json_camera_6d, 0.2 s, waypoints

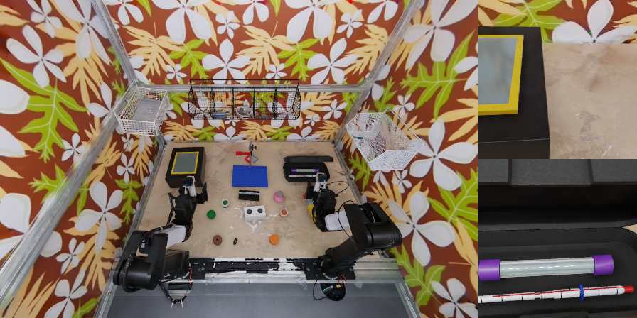R 380 117 934, 12 -60 79, 99 6 -11, 44. L -201 123 893, 9 -63 77, 100 3 -9, 79. Camera 896, -1 -63 -78
{"right": {"position": [0.380, 0.117, 0.934], "rotation": [-0.020, -0.799, -0.600, 0.993, 0.056, -0.107], "gripper": 0.044}, "left": {"position": [-0.201, 0.123, 0.893], "rotation": [-0.034, -0.773, -0.634, 0.995, 0.032, -0.093], "gripper": 0.079}}

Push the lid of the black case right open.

{"right": {"position": [0.370, 0.059, 0.956], "rotation": [-0.017, -0.734, -0.679, 0.998, 0.025, -0.053], "gripper": 0.000}, "left": {"position": [-0.186, 0.161, 0.887], "rotation": [0.016, -0.888, -0.460, 0.997, 0.050, -0.062], "gripper": 0.074}}
